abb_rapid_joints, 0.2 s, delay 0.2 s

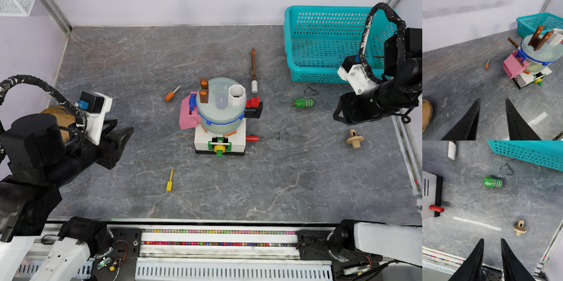R joints -5 83 72 -66 -9 -18, 297 -306 149, 23 14 -96, 23 -97 -9, 27. L joints -10 36 38 -36 13 8, 237 219 204, 75 -37 -55, -44 -90 0, 41. Camera 5 -2 693, 38 3 -92, 1 -100 -3
T_ROB_R: MoveAbsJ [-5.3,83.4,71.6,-66.0,-9.0,-17.8], vmax, fine, tool0;
T_ROB_R: g_MoveTo 26.8;
T_ROB_L: MoveAbsJ [-9.8,35.6,37.6,-35.6,13.2,7.9], vmax, fine, tool0;
T_ROB_L: g_MoveTo 41.4;

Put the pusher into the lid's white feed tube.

T_ROB_R: MoveAbsJ [-13.4,91.6,73.3,-65.2,-2.2,-23.2], vmax, fine, tool0;
T_ROB_R: g_MoveTo 25.8;
T_ROB_L: g_MoveTo 40.5;
